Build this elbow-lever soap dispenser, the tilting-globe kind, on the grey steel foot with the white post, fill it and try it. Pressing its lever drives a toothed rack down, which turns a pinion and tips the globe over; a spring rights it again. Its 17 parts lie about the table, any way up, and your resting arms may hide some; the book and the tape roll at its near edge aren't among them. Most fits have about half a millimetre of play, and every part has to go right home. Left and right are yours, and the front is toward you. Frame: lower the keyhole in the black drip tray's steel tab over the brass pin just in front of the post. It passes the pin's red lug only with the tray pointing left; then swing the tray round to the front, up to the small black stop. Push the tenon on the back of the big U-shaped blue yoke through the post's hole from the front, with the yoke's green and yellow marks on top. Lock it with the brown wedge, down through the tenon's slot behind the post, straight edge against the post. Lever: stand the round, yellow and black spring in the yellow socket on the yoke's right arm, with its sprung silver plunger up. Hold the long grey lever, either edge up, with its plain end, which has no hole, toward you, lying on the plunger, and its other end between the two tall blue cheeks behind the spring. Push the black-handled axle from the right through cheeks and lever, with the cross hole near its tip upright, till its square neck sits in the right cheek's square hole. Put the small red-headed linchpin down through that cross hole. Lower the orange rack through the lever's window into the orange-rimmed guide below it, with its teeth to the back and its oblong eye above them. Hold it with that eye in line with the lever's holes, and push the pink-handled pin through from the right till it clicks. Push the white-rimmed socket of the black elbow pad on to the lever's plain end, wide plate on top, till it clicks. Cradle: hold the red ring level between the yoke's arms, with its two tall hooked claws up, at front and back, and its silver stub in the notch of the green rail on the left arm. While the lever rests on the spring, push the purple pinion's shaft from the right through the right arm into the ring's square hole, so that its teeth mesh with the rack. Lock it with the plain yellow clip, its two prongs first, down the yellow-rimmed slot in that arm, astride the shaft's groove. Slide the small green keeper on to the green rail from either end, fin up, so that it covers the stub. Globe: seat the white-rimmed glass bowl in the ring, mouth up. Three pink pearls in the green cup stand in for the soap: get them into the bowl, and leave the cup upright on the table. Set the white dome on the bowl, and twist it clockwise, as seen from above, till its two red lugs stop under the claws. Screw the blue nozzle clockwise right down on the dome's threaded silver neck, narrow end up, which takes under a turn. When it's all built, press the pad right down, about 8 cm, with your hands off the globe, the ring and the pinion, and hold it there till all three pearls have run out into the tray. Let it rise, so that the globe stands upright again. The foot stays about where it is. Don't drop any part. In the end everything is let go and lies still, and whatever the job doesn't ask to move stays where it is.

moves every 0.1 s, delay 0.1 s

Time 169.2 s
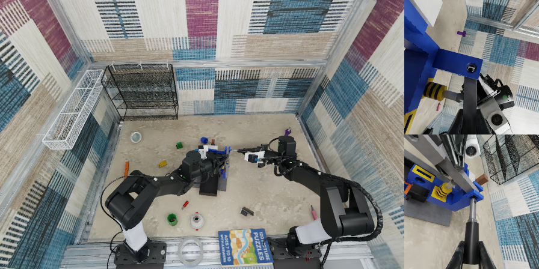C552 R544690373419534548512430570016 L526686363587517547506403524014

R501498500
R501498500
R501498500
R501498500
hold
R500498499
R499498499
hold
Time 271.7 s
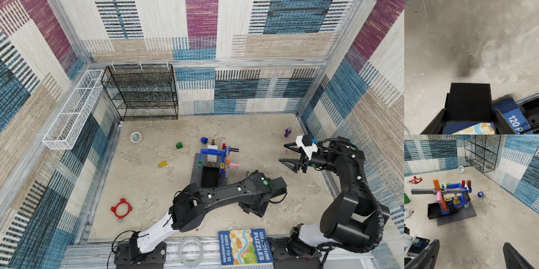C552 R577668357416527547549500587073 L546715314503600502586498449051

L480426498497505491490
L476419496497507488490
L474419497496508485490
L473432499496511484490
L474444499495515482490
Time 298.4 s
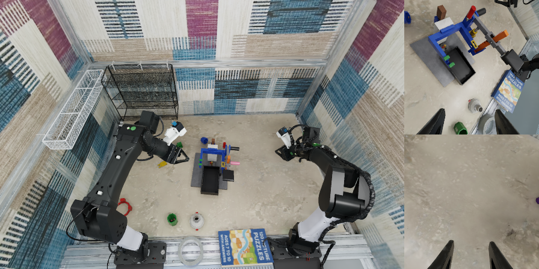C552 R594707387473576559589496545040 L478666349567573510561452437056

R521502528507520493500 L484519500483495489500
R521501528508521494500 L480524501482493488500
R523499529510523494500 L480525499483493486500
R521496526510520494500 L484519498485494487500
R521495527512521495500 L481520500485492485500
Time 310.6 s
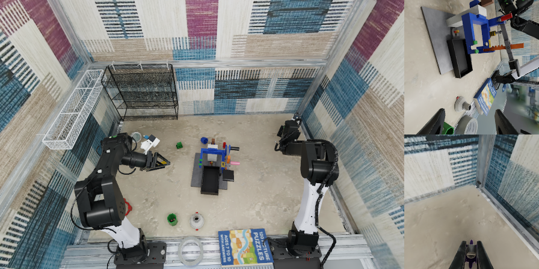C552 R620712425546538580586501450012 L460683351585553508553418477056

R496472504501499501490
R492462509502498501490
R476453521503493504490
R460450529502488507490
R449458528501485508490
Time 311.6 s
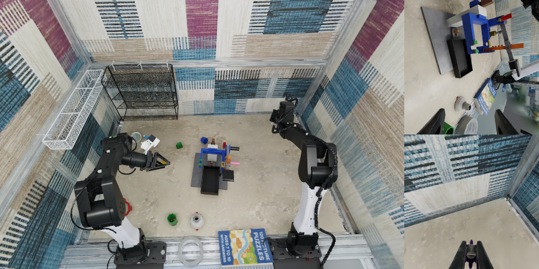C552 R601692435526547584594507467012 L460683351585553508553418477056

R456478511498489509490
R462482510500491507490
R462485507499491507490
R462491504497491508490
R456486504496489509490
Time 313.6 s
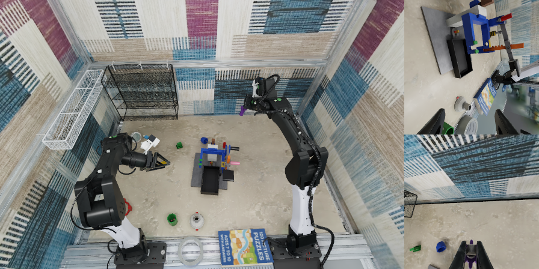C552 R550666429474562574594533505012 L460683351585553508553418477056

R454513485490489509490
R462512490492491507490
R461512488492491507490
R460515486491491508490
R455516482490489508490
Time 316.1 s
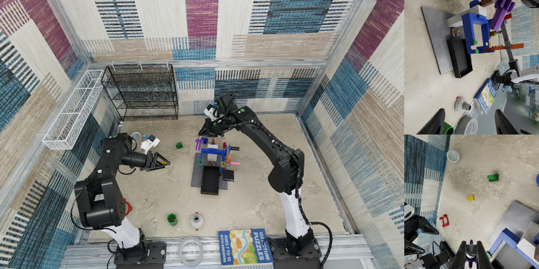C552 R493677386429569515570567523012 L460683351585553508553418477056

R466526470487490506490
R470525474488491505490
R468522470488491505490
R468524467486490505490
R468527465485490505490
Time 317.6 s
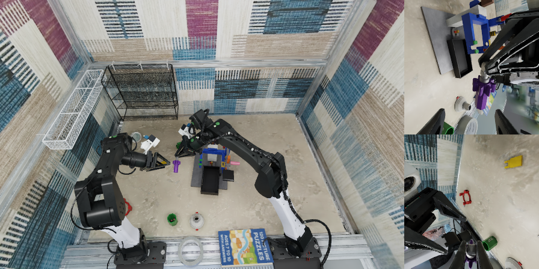C552 R468681362423561484559579519012 L460683351585553508553418477056

R495519496493499499490
R495518496494499499490
R495518496494498499490
R495516497495498499490
R495512497497498500490
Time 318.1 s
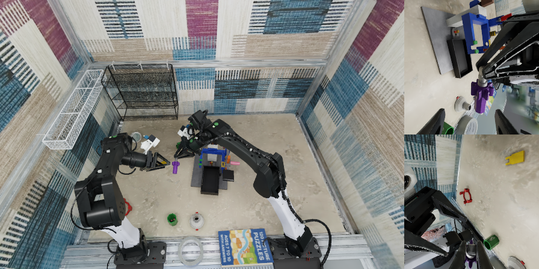C552 R468684361424562481560579516012 L460683351585553508553418477056

R497503498
R498493498
R498492498
R499493499
R499493500
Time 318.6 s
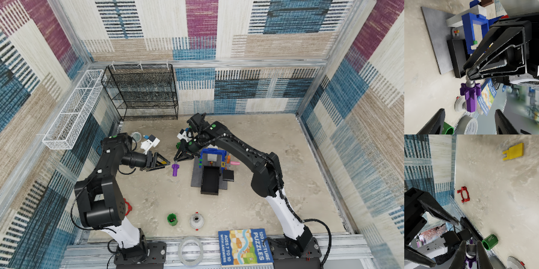C552 R467687361424562478560579514012 L460683351585553508553418477056

R500494501
R500494501
R501494501
R501495501
R501495500
R501495500
R501495500
R501495500
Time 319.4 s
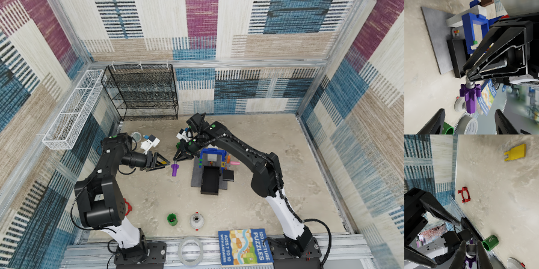C552 R466687361424561479560579515012 L460683351585553508553418477056

R501496500
R501497500
hold
hold
hold
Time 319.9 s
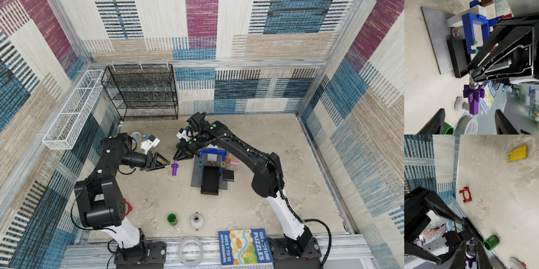C552 R466685361424561479559579515012 L460683351585553508553418477056

hold
L509502501500500501505
L516504501500500502505
L520505501
L516504499
L508501499
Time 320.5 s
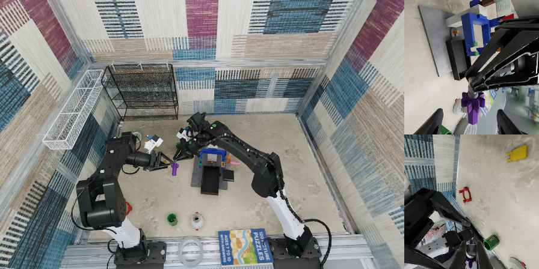C552 R466685361424561479559579516012 L463685352584553507553418478061

L503499499
L505502498
L508504497
L511505496
L509503496
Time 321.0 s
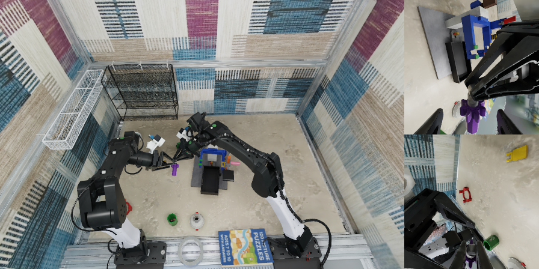C552 R466685361424561479559579516012 L465686353584553508554418479061

L508502498
L507502498503500501500
L509503498
L509503497
L507501498
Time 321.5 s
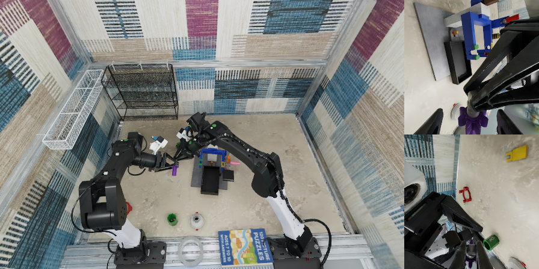C552 R467685361424561479559579516012 L468688353584553508554418480061

L504500498
L503499497
L503499496
L503499496
L503499495
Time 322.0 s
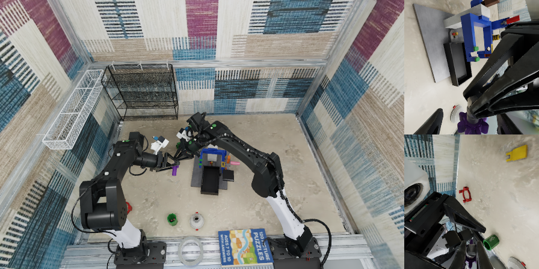C552 R467685361424561479559579516011 L469688353584553509554418480061

L502499497
L501499498
hold
hold
hold
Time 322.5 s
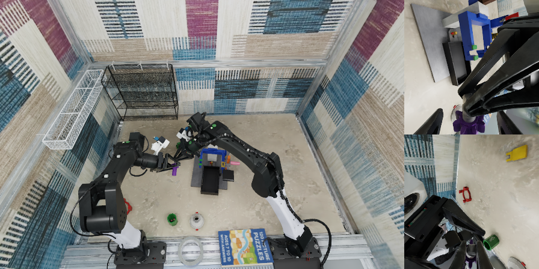C552 R467685361424561479559579516011 L469688352584554509554419478061

hold
hold
L500500500500500500460
L500500500500500500460
L500500500500500500460
L500500500500500500470
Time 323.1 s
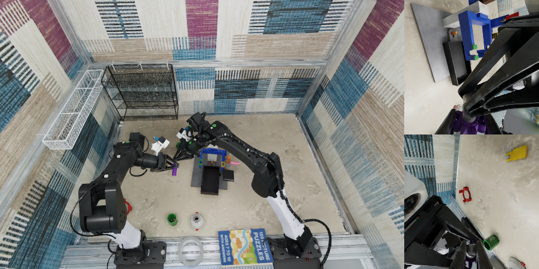C552 R467685361424561479559579516011 L469688352584554509554419478031

L500500500500500500470
L500500500500500500470
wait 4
R500501500499500500525
R500501500499500500525
R500501500500500500520
hold
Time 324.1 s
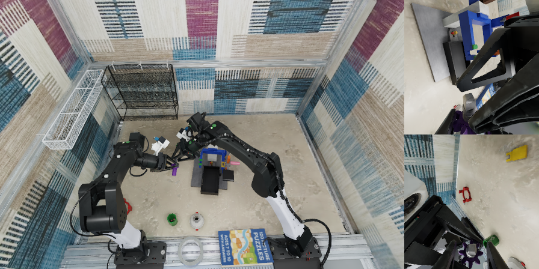C552 R467685361424561479559579516035 L469688352584554509555419478031

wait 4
R508495503
R516489505
R523483507
R528476508500500500500
R521474504
R511476498502499503500
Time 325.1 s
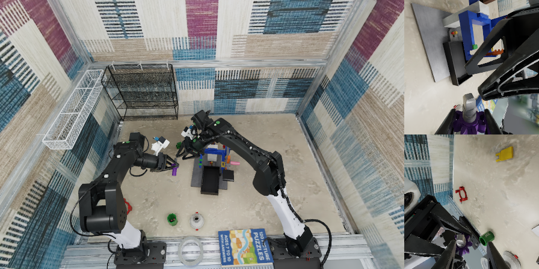C552 R473685364425563480562577513035 L469688352584554509555419478031

R504482494501498503500
R500485492501497503500
R499489493500497503500
R499490493500497503500
R499490494500498503500
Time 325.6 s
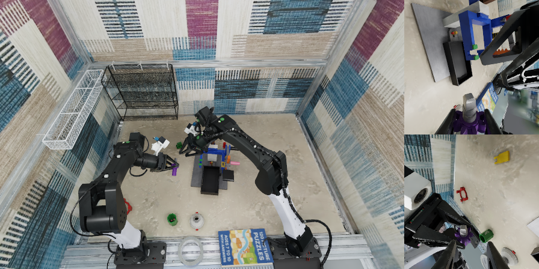C552 R475682365425563480561578514035 L469688352584554509555419478031

R499490495
R499492496
R499497498
hold
R500504501
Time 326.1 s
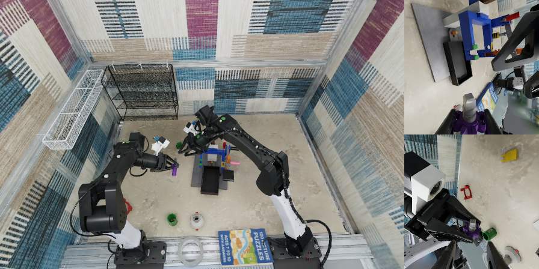C552 R475679363423561480559579515035 L469688352584554509555419478031

R500504501
R500504501
R500504501
R500504501
R500504501
R500504501
R500503501
R500503501
R500502501
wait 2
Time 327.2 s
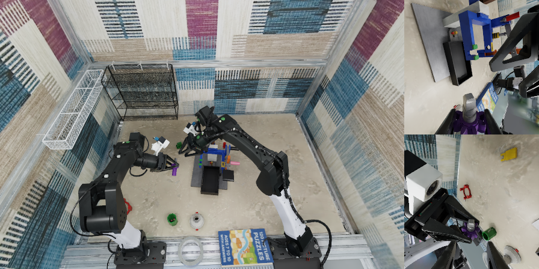C552 R475680363424561479559579515035 L469688352584554509555419478031

hold
hold
hold
hold
R501483493505501497500
R502467485509503495500
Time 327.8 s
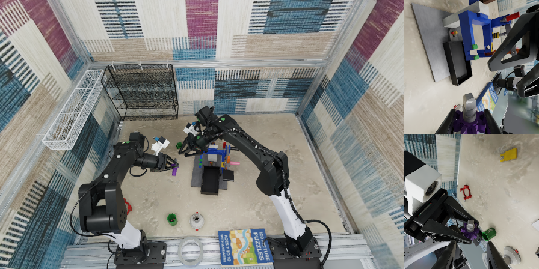C552 R475680363424561479559579515035 L469688352584554509555419478031

R505450476513504494506
R509436471516505495506
R513433472519508495500
R515440476521511494500
R511458484521514493500
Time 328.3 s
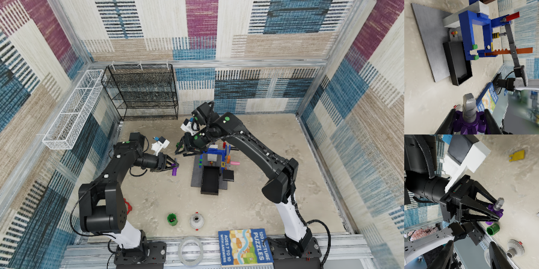C552 R475659351426567494563572528041 L469688352584554509555419478031

R506472491522515493500
R500486500522518494500
R495491507523519496500
R491489512524521500500
R490483514526521505500
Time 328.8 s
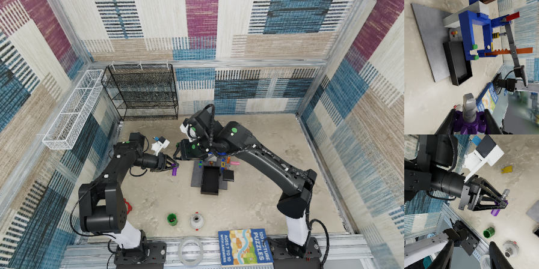C552 R475653344432571517572560536041 L469688352584554509555419478031

R490478515526522509500
R490474514526523512500
R490471513525524515500
R492472512524525517500
R494475510522526519500
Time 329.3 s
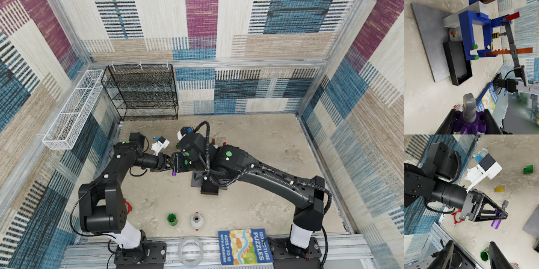C552 R471655341435561545576552538041 L469688352584554509555419478031

R496475509521526521500
R499478506519527523500
R501481503518527525500
R503489500516527527500
R504495498515527528500
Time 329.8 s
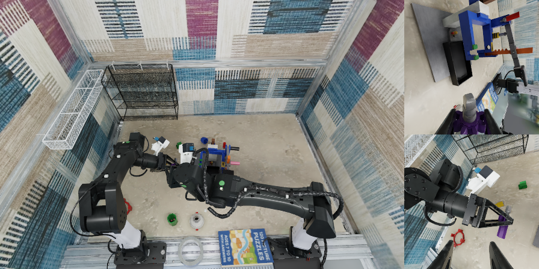C552 R468660336441538571576556532041 L469688352584554509555419478031

R505502499512525527500
R505507500510523526500
R503515501508521523500
R503528500506519519500
R505533498504517517500
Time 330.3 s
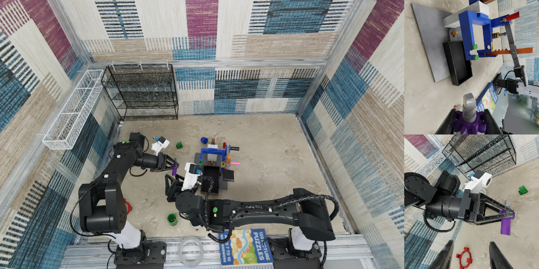C552 R468669331450518585568569526041 L469688352584554509555419478031

R507534497503516516500
R508520500503513514500
R509518501502512513500
R511518503502511512500
R511522502501510510500
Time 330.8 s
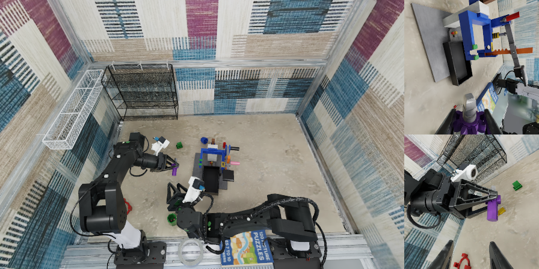C552 R469680329457509590561576522041 L469688352584554509555419478031

R510525501501509508500
R509520501500508506500
R506513505500507506500
R504509508500506504500
R502510510500506502500
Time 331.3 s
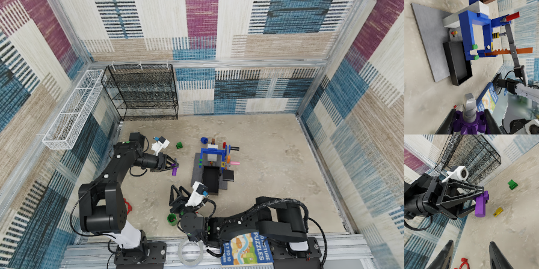C552 R471685329460506591557580520041 L469688352584554509555419478031

R502511513500506501500
R501511513500505501500
R500508515500505501500
R499506512500504501500
R498504509500504501500
